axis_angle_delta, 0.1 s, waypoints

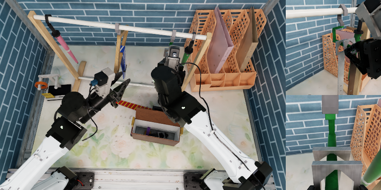R 421 -113 357, 94 -13 -32, -13 -99 0, 41. L 334 50 391, 72 -69 0, -69 -72 0, 36. Camera 53 -17 922, 38 0 -92, 1 -100 0

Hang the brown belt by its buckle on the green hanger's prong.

right position: 0.4 0.4 -0.1; rotation: -0.01 -0.48 0.88 0.7; gripper: 0.0
left position: -0.1 -0.1 0.0; rotation: 0.11 0.95 0.30 0.2; gripper: 3.6
